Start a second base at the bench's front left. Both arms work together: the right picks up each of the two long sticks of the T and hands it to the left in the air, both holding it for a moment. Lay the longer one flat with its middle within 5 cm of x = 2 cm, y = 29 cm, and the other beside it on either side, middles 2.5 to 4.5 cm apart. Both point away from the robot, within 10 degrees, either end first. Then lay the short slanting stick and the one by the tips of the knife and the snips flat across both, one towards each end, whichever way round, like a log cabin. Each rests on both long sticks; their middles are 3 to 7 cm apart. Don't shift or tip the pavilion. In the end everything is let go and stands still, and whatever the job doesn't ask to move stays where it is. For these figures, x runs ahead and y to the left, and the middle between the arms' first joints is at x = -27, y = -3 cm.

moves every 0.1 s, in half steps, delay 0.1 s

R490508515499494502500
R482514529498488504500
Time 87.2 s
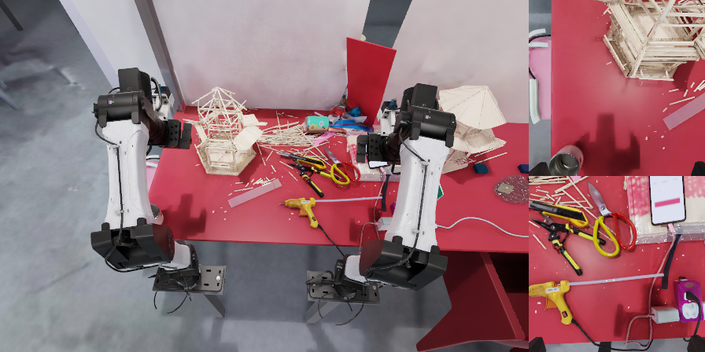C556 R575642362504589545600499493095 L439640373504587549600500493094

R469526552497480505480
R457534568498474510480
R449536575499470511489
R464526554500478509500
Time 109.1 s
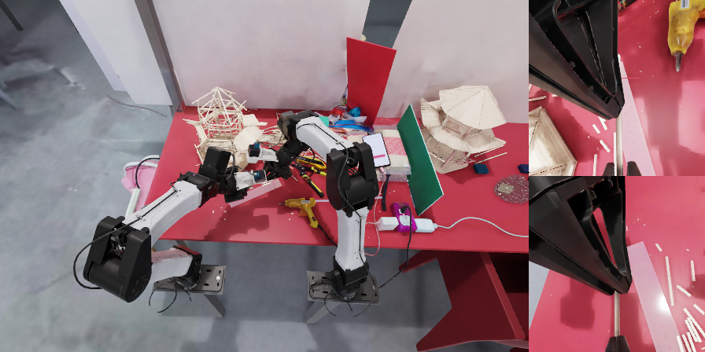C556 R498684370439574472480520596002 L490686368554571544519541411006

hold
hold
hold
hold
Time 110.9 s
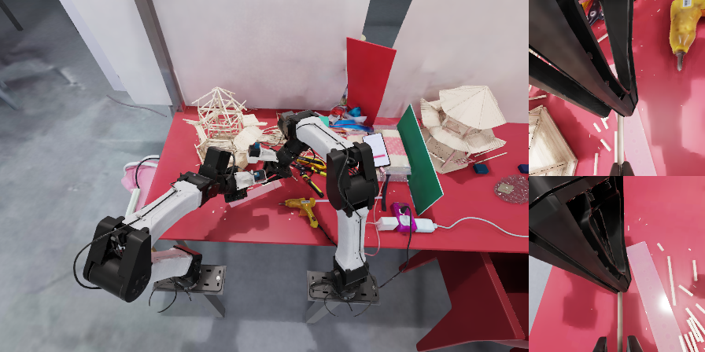C556 R499684369439574471480521596015 L489687368554572545519542411002

hold
R500500504
R500500504
R504490506
R509482509
R518466518502502501500 L489498499
R527458526502506501500 L479498497
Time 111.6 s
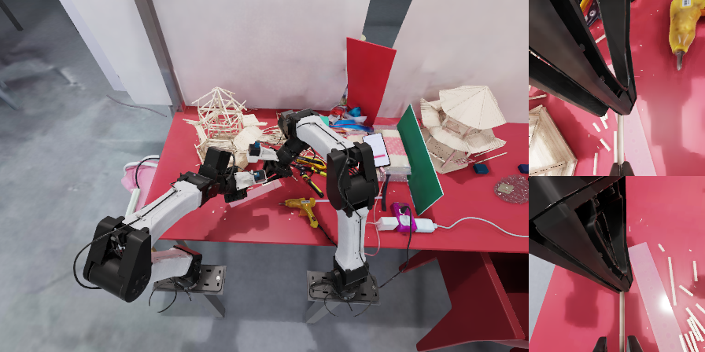C556 R499682369439574471480521596015 L489687368553572545519541411002

R526474539502518501500 L459500494500494500498
R521496545500528500500 L443504490499488497498
R514518551499540502500 L434516489495476497498
R509526560501548503500 L435532487490466498498
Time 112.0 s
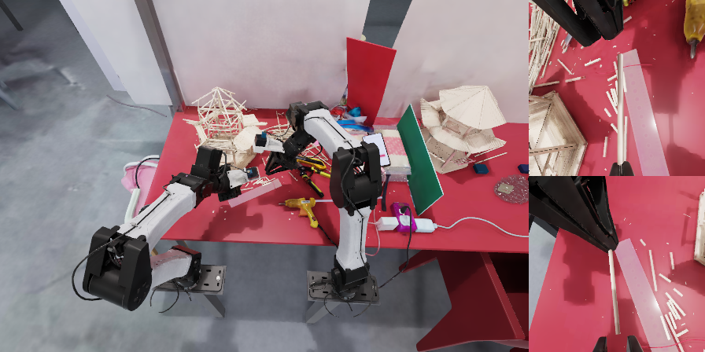C556 R503679375437574477488519597015 L483684369551570550525543414002

R510524567504554506507 L437538488488458497498
R510516576509556509507 L432538494488450497498
R512514577510556511500 L427534501490444498498
R513512579510558511500 L426530502491442496498
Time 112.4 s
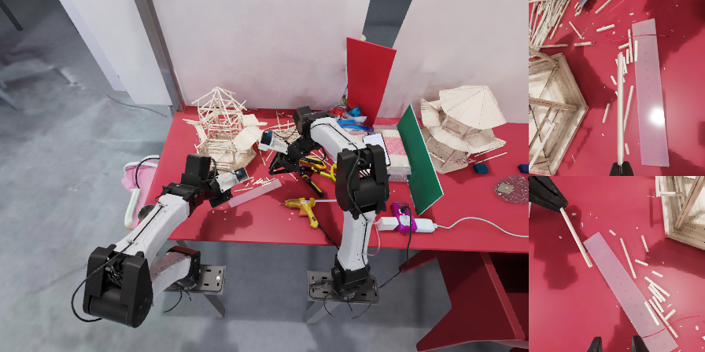C556 R506684381433574491511521597022 L473688368542571557542540419002

R514510578511558514500 L426530502493442497498
R516510578511558514500 L423530503494440495498
R518508579511558514500 L422528501495440496498
R518504584514558513500 L422528501495438496498
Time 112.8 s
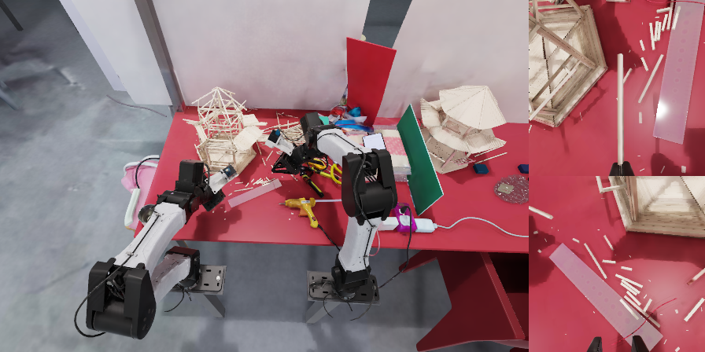C556 R509689386430571508535524591022 L463691368527573563563537432002

R520504585514558513500 L423526499497440496498
R519504586515560511500 L421528498498440495498
R516500592515560511500 L420530495498438495498
R513498595516562512500 L422530492500438496498
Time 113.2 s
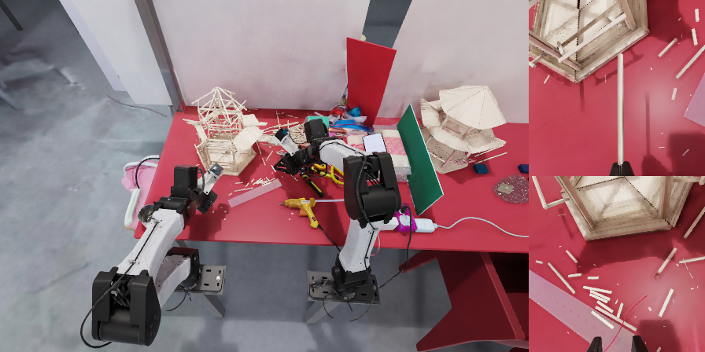C556 R511694393431568525556527579022 L453694367510574567580534451002

R506498600517562515500 L423530490500440496498
R502502603515562516500 L420532486502438496498
R489510608515562516500 L422534483501438498498
R479520605513560515500 L427534481501442498498
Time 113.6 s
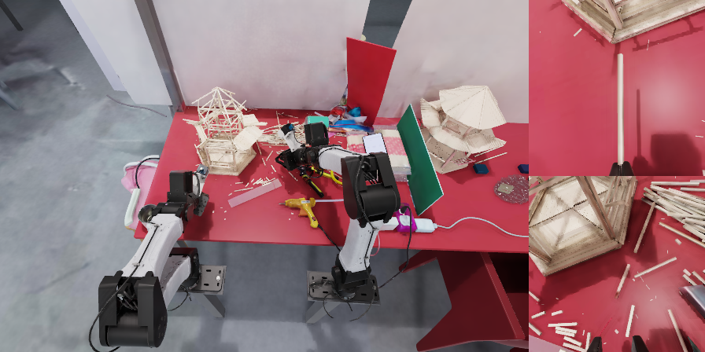C556 R513695404438564545574528561022 L443698365493575566592531475002

R483518583512546512500 L444524487503456499498
R484510576514542513500 L458518491503466499498
R485498577516538512500 L470514493504476500498
R481498573517534510500 L475514492504480502498
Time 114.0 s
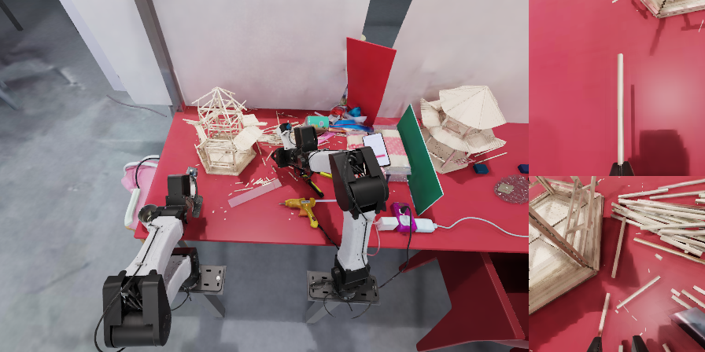C556 R510701412445562556583531546022 L436701363482575563595530493002

R479496568515528510500 L477514492502484501498
R483488563516526508500 L479514492502486501498
R490482557516522508500 L482510496502488501498
R491484551516518508500 L485510495501490503498
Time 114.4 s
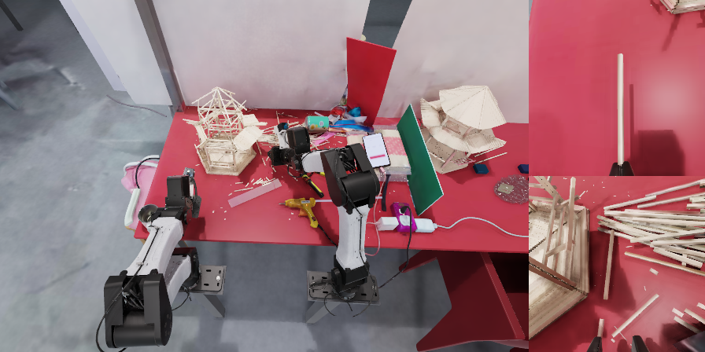C556 R507704417450561561587533538022 L434702363479575563596529498002

R489488546516516508500 L486510496501492503498
R487492545515516505500 L488508497501492503498
R483492545515516505500 L488508497501492503498
R483490545515516505500 L488508497501494503498
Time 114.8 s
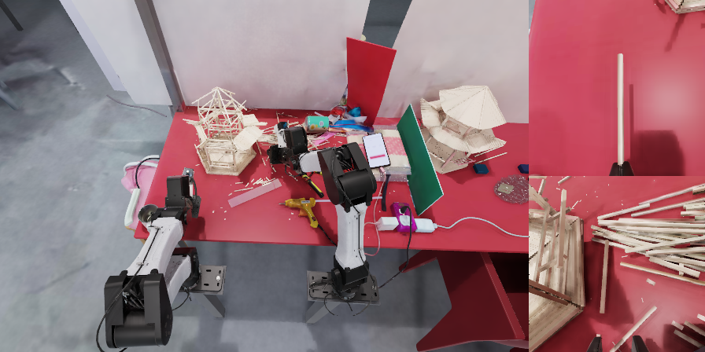C556 R506705419452560564588534534022 L434702363478575563596529499002

R489486541515514505500 L488508497502494501498
R494484537515512505500 L491510496
R497484534515510505500 L491508496
R495484533515508505500 L493510497
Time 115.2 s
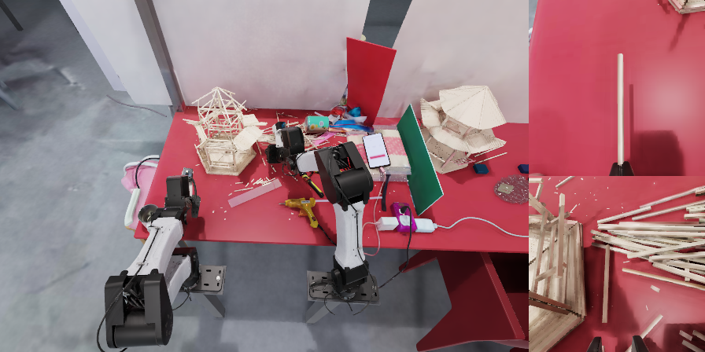C556 R504705420453560565588534532022 L433702363477575563596529500002

R496484531514508504500 L493512497
R494486531514508504500 L493512497
R496486531514508504500 L493510497
R497486530514508504500 L493510497
R494486531514508504500 L493510497
R495486529514508504500 L493510497
R495486529514508504500 L494510495
R495486529514508504500 L494510495
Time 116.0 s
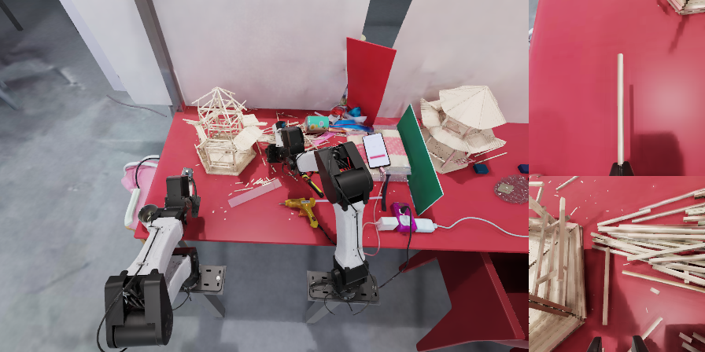C556 R504705421453559566588534532022 L433702363477574563596529500002

R495486529514508504500 L493508497
R495486529514508504500 L493506497
R496486527512506503500 L492506498
R496484522512504503500 L495506497
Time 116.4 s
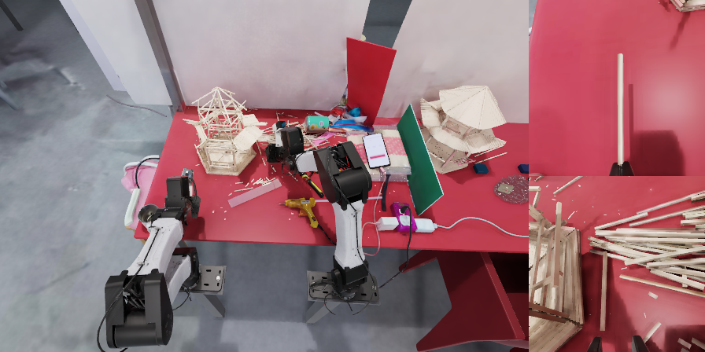C556 R504705422455558568589534530022 L433702362477575563596529500002

R497484516508502502500 L495506497
R498488510505502503500 L495506497
R497490507 L495506497
R497494505 L495506497
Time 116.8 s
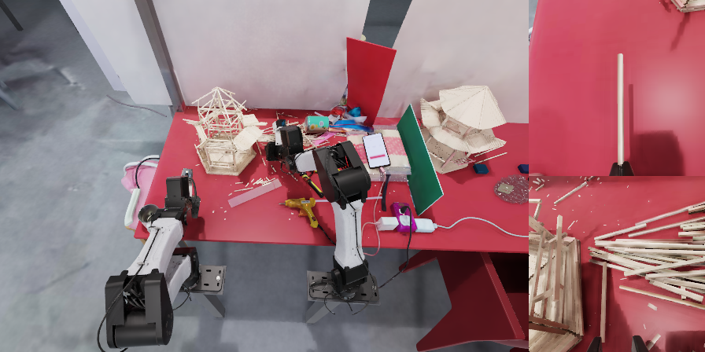C556 R504704424455556569589534530022 L433702362477574563596529500002

R497494505 L495506497
R497494505 L495506497
R497494505 L495504497
R497494505 L496502498
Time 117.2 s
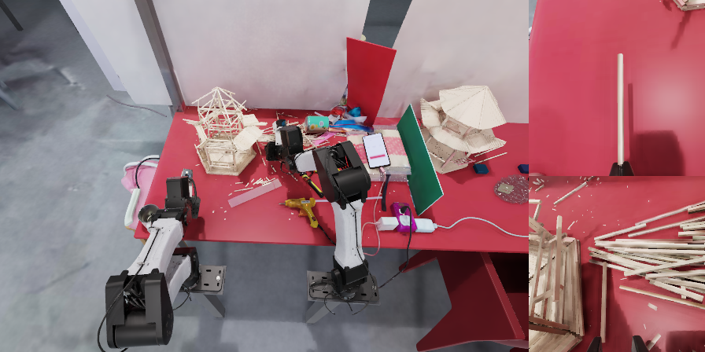C556 R504704424455556570589534530022 L433703362477574563596529501002

R497494505
R498496504
R499496502
hold
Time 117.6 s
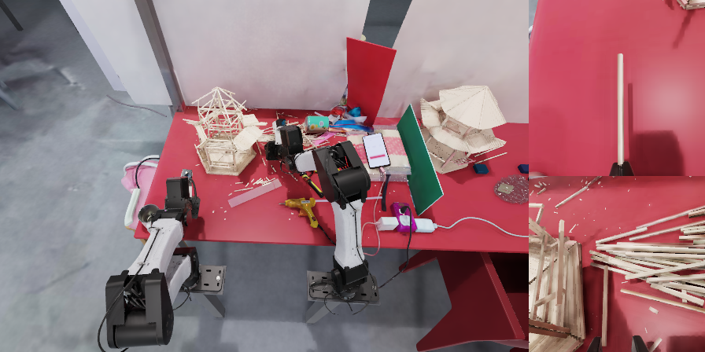C556 R504703424455555570589534530022 L433703362476574563596529501002

hold
hold
hold
hold
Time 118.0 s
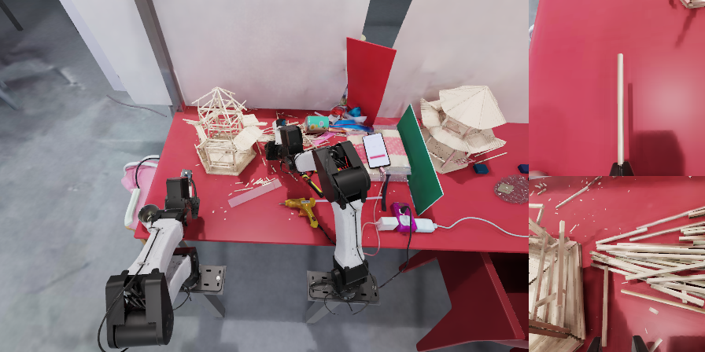C556 R504703424455555570589534530022 L432703362476574562596530502002

R491506500498500499500 L500508500
R482514500494500499500 L500516500
R474522499489502499500 L500526500
R471532495485502499500 L499534502
R478540490483504499500 L498532504
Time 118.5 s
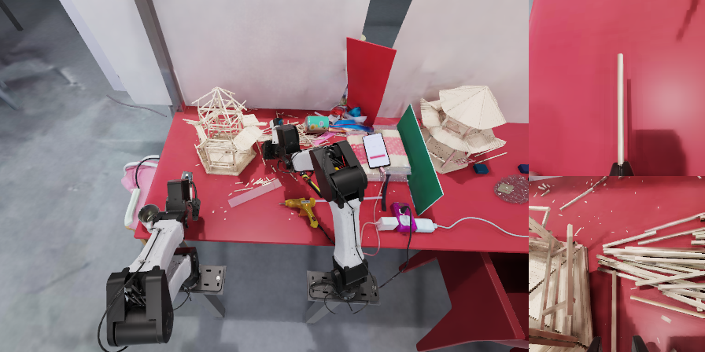C556 R500704425454555570589535530022 L432706361476575562596530502002

R485544489484504497500 L499522506
R496538489486504498500 L499506511
R502534492488502497500 L500498513
R503530493492502498500 L500500509
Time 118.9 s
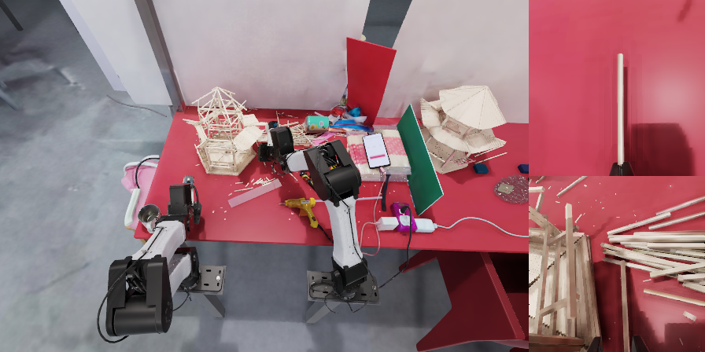C556 R497708424455558568589536528022 L432711361476575562596530502002

R503528493493502497500 L500504504
R503526493495502497500 L499504502
R503524495
R503524495
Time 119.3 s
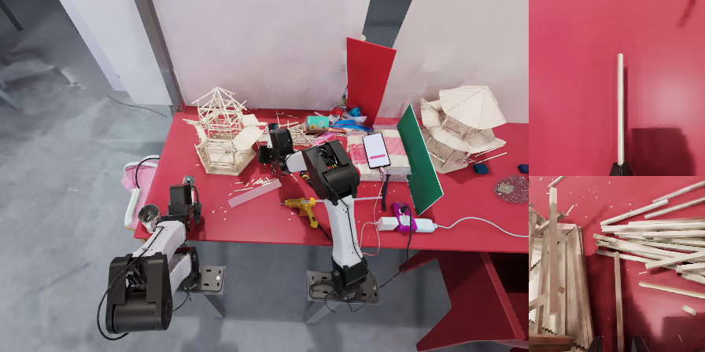C556 R497711424456560567589537526022 L432711362476574563595530502002

R503526495
R503526493
R504526491495500497500
R505526489493500497500
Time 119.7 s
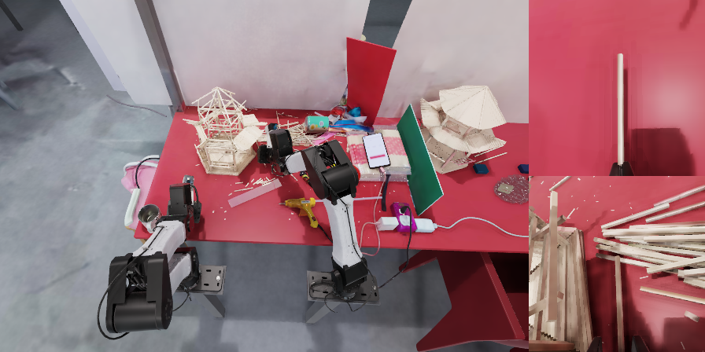C556 R497711425455558568589537527022 L432711362475574563595530502002

R506526487493500497500
R506526487493500497500
R506526487493500497500
R506526487493500497500
R506526487493500497500
R506526487493500497500
R506526487493500497500
R506526487493500497500
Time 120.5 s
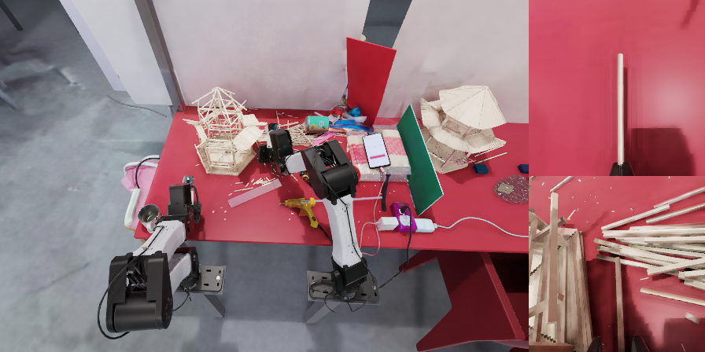C556 R496711425455558568589537527022 L432711362475574563595530503002

R506526487491500496500
R506526487491500496500
R506526487491500496500
R506526487491500496500
R506526487491500496500
R506526487491500496500
R506526487491500496500
R506524487491500496500
R506524487491500496500
R506524487491500496500
R504524486491500496500 L502500501500500500514
R502526486491500496500 L502500501500500500505
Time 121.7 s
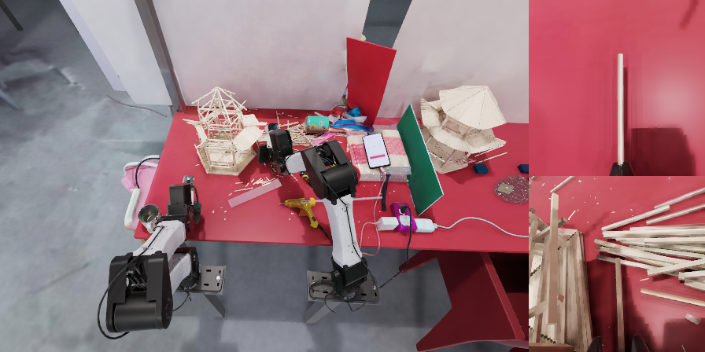C556 R496711425455558568589537527022 L432711362475574563595530502003

R501528483491500496491 L502500501500500500505
R498528481491500496491
R496528480493498497491 L502498501500500500508
R494526480492498498500 L500498500500500500505
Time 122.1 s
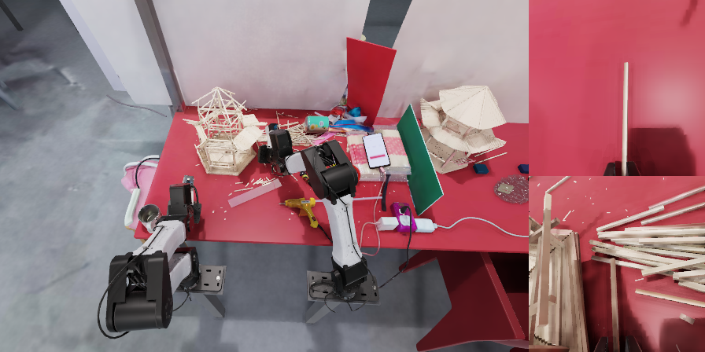C556 R497711426457558569590536526012 L432711362475574562595530502010

R494526480492498498500 L501484498
R492526480490496498500 L499470497
R492524479489496499492 L501454494
R494524480489496499492 L500440496
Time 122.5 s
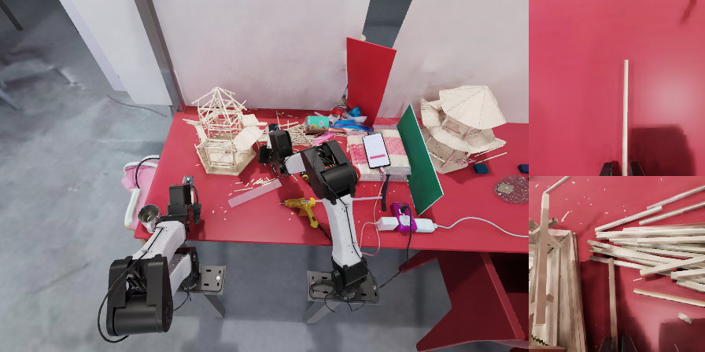C556 R497712426458558570590535525006 L432709361475574562595530502013

R495516482491496500500 L500448491
R496510485491496500500 L501462483492500498500
R496498489494496504500 L502484481489500499500
R497488492495496506499 L501496485489500499500
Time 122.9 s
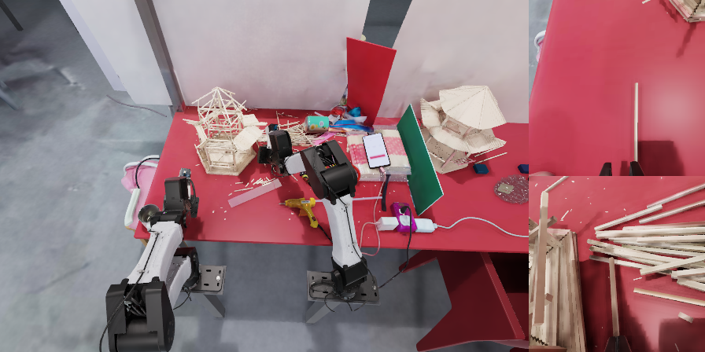C556 R497712426458558570590535525003 L432700362475572565595530503013

R498480495497496507499 L501500489494500499500
R499474497498494508499 L501496494
R499472497498496508499 L501492498
R496466498502496510499 L500492500
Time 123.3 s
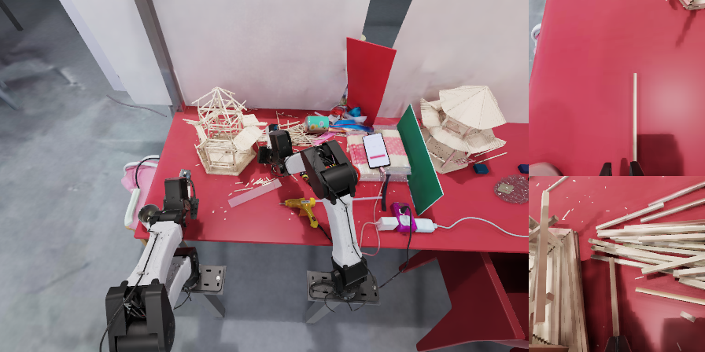C556 R497712425457558569589537525003 L432701361475574563595530502013

R496460498505496513499 L500492500
R498454499507496517499 L500492500
R497448501509496518499 L500492500
R496446500510496516499 L500492500
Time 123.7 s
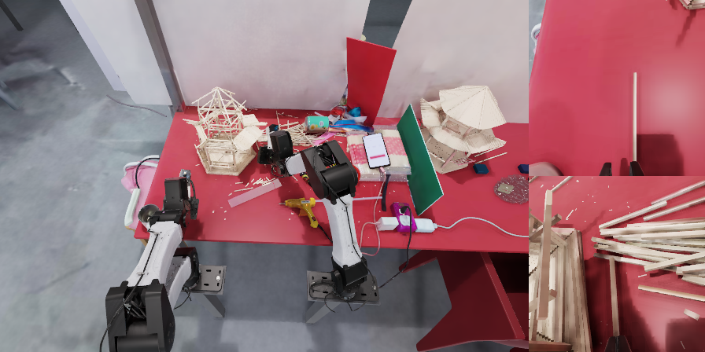C556 R497712425454556569588540526003 L432701360475574562595530502013

R496448503509496513499 L500492500
R496448505508496511499 L500490500
R497448505509498509499 L499492502
R497448505509498509499 L499494502
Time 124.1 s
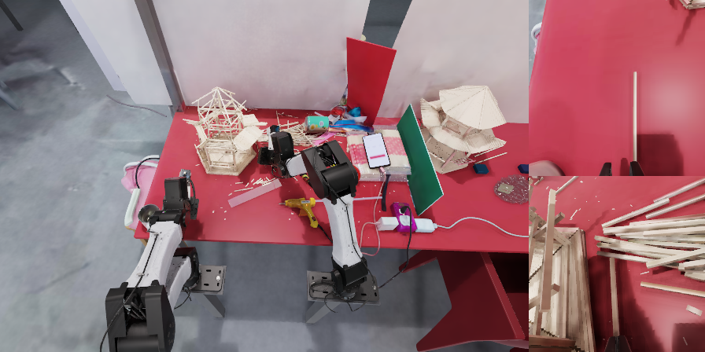C556 R496712424452555569587542526003 L432700360475574562595530502013

R497448505509498509499
R497448505510498507499
R497448505510498507499
R497448505510498507499
R499448506510498507499
R499448506510498507499
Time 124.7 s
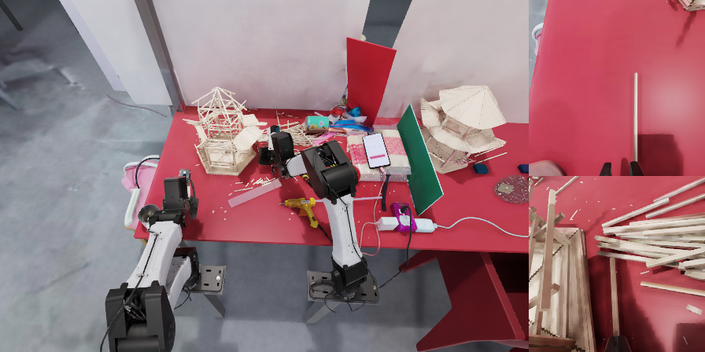C556 R496712424452555569587543526003 L432700360475574562595530503013

R499448506510498507499
R499448506510498507499
R499448506508498506499
R498448510510498507499
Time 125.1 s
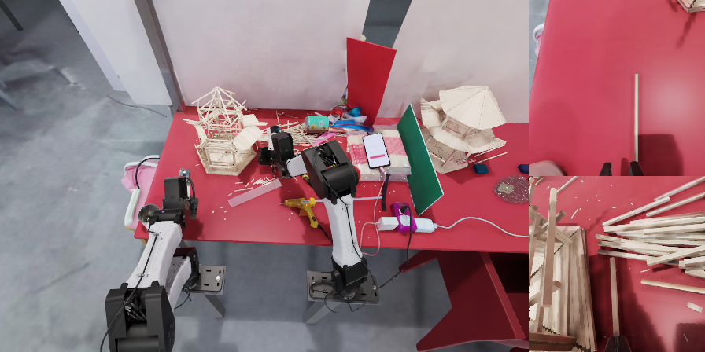C556 R496712424452555568586543526003 L432700360475574562595530503013

R498450514510498507499
R498452514511500505499
R499452517511500505499
R499452517513500506499
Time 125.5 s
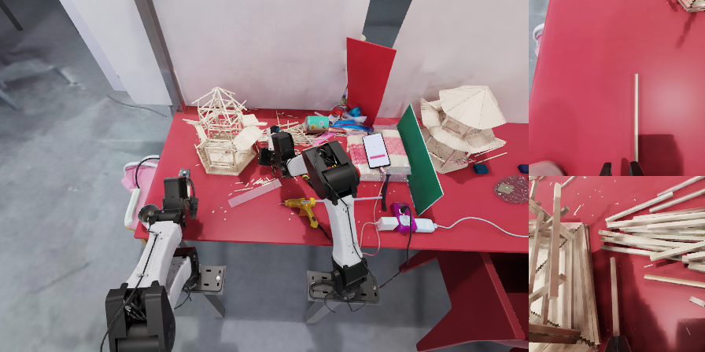C556 R496712423451556567586543527003 L432700360475574562595530503013

R498450519513500506499
R498450519513500506499
R500448520513502506499
R500448520513502506499
R500448520514502507499
R500448520514500507499
R500448520514500507499
R499434526515500505499
R499418530515502505499
R497418530514502507499
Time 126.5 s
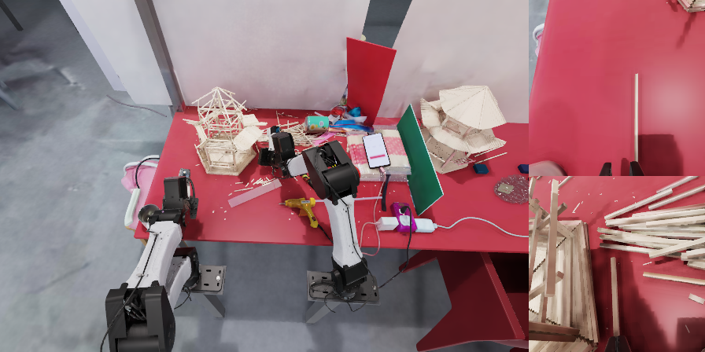C556 R496712422451556566586544526003 L432700360475574562595530503013

R495420533514502507499
R499422535517502506499
R504424533515502505499
R514418531515500505499
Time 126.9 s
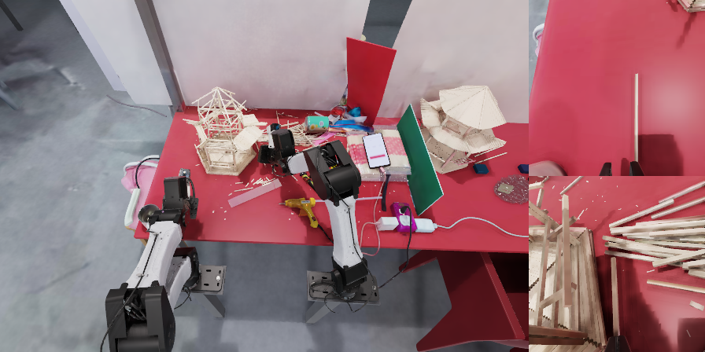C556 R496709423451557566586544526003 L432700360475574562595530503013

R522408533517500506499
R535406525514500502499
R542412518514498498499
R546426497509490491499 L508496502497506501500
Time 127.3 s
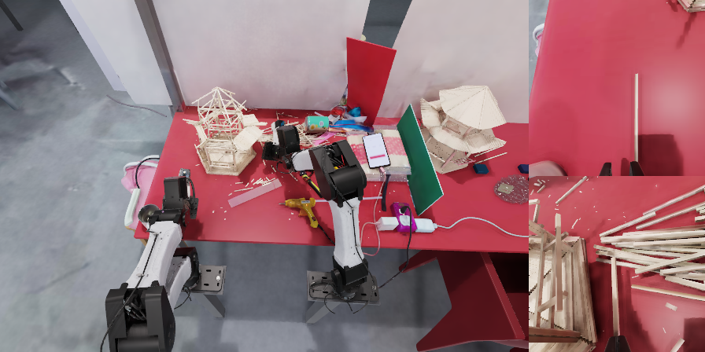C556 R501705424452557566586544524003 L432700360475574562595530503013

R547444480506480487499 L517494506497512501500
R543468456501466485499 L535486510496526500506
R536488442499456484499 L551482513496538500506
R524498432498448486499 L566478514494548499520
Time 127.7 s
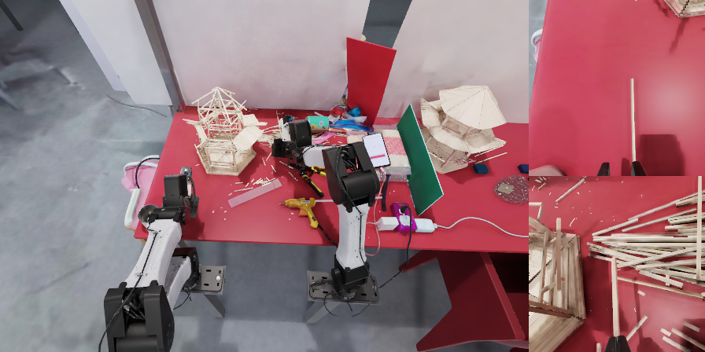C556 R510700420451561562587540529003 L434698362478574563595531497017

R512498428501442489499 L572478512492552498517
R499488428503440493499 L575480509491554500513
R491480430504438495499 L575480505491556500500
R484474431508438497499 L577482501491558500500
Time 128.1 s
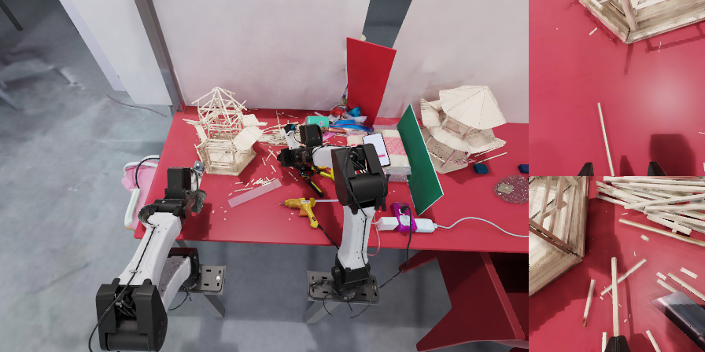C556 R514705409442568544580538547002 L443692365493575565591531474038

R481472433509436500499 L575480500492556498500
R478468439511438501499 L579480498492558498500
R474462443512438503499 L580480496492558498500
R470458451514438504499 L580478494492558498500
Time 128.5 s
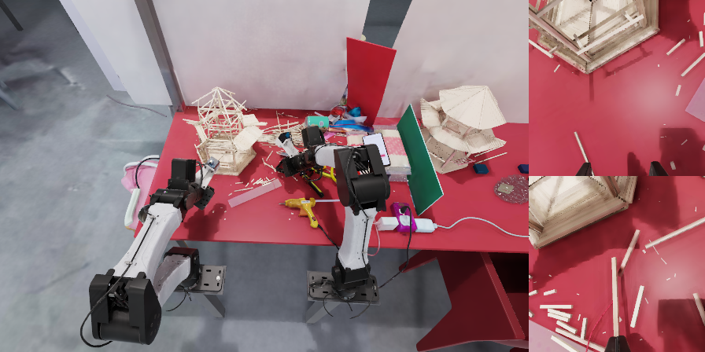C556 R512706398434571525565538566002 L454688367510577563581530450039

R468458451513438506499 L579478491494558499500
R467462449510438507499 L578478489495558497500
R467470444506438507499 L578480486495558497500
R463474438503438508499 L578478484495558497500
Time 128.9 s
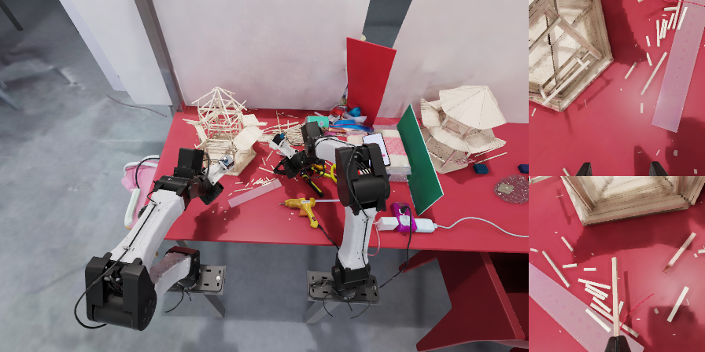C556 R509701392429570510545534582002 L464684367526579556564529429039

R463474434500438509499 L579478482495558497500
R466462431499438511499 L580478480493558497500
R471452431498440513499 L577480479494558495500
R477438427495440515499 L572488479494552495500
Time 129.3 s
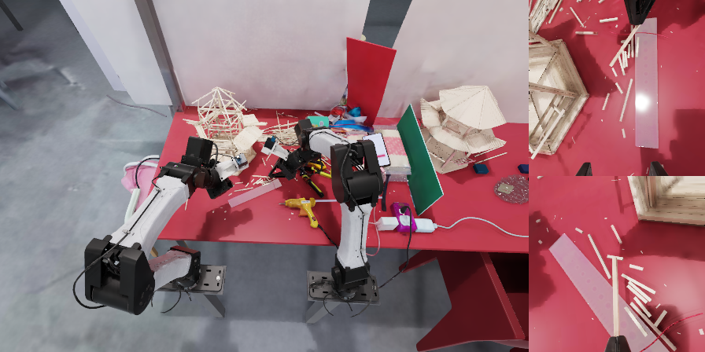C556 R505698384428569491520533592002 L475679368539580546542529414039

R482434425491444518499 L565498480494546495500
R487446439490458515499 L550504479495534497500
R490450442490466517499 L539516488495522497500
R492452447489472515499 L533520491495514496500
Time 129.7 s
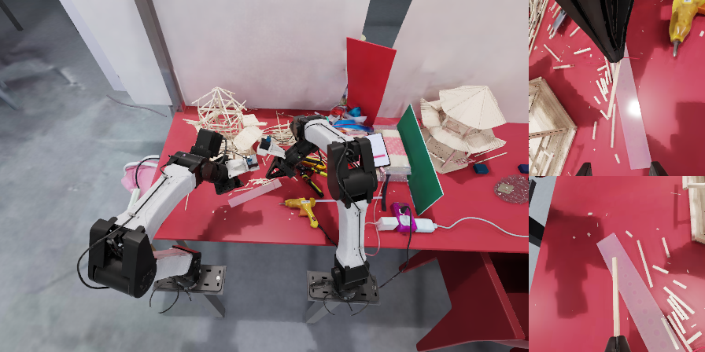C556 R503690377430566474496533594002 L483678367547580536525527407039

R491452458490474515499 L530524497495510496500
R490462471491482514499 L529524499498508495500
R491474478492488512499 L527526499498506495500
R491484482492494507499 L524530496497504496500
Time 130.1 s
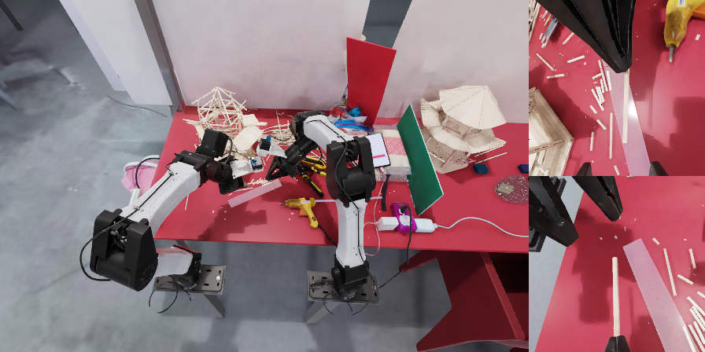C556 R503686373431564465485534593002 L486680368549580535521528406039

R490486489492496507499 L520532494495504497500
R489488490494498508499 L517530493495502497500
R491488491495498506499 L515530496495500497500
R490488493495498506499 L514532493495500497500
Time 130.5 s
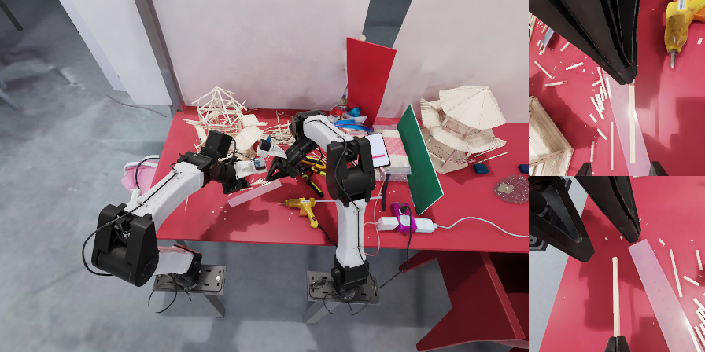C556 R503686372431563464484535592002 L488682369550580534520528406039

R490488493495498506499 L512530493495500497500
R490488493495498506499 L509526491494500499500
R490488493495498506499 L506520492494498499500
R490488493495498506499 L505520489494498499500
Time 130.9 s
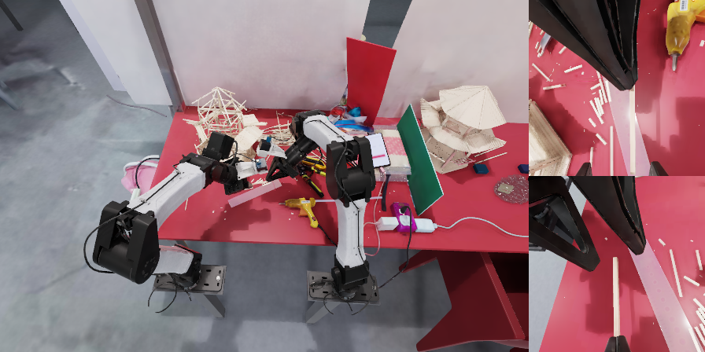C556 R503685372431563464484535592002 L489683370550579534519528406039

R492488494495498506499 L505518489494498499500
R495492497496498505499 L505518489494500499500
R496494498 L503520488494500499500
L503520488494500499500
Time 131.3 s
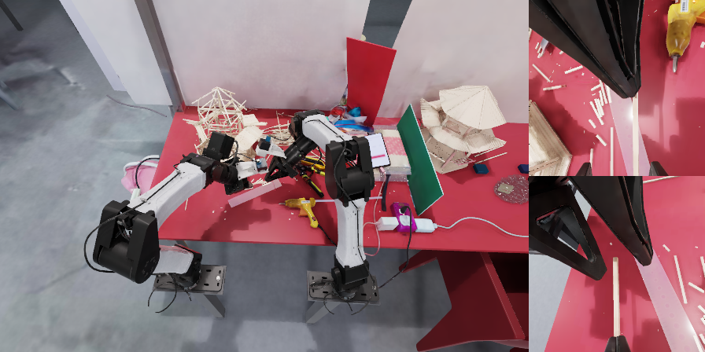C556 R502684371430561462482536592002 L490683370551579535520528406039

L503520488494500499500
L503520488494500499500
L503520488494500499500
L503516488494500499500
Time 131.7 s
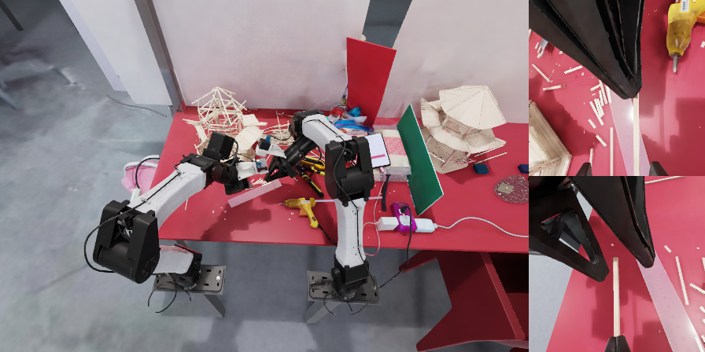C556 R502684371430560462482537591002 L490684370551579534520528406039

L503510493
L503504495
L502502496
L502502496
